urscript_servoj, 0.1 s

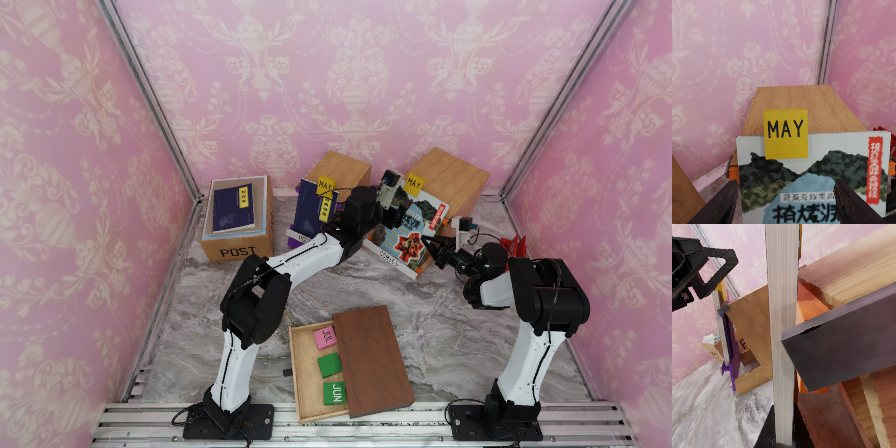R joints -3 114 40 75 -51 26, 437 -195 141, 67 74 -1, 67 -61 -42, 7. L joints -38 120 94 17 5 2, 488 -105 260, 72 -68 -15, -69 -73 -2, 69. Camera -122 61 885, 63 0 -77, 0 -100 0
servoj([-0.0460, 1.9889, 0.6915, 1.3094, -0.8875, 0.4513]) # right
rq_move(237) # right
servoj([-0.6699, 2.0869, 1.6371, 0.2996, 0.0806, 0.0294]) # left
rq_move(63) # left

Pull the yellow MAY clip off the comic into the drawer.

servoj([-0.0432, 1.9909, 0.6918, 1.2923, -0.8856, 0.4368]) # right
rq_move(255) # right
servoj([-0.6792, 2.1445, 1.7132, 0.3302, 0.0477, 0.0078]) # left
rq_move(61) # left
